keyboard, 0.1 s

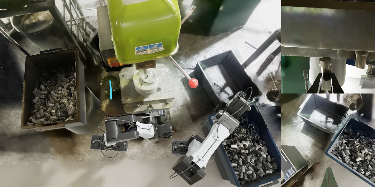R 406 998 259, 36 82 44, 78 0 -62, 0. L 21 1132 304, -9 36 93, -99 5 -12, 17. Camera 1183, -3 95 32, 100 3 0

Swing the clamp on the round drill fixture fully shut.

L> x4
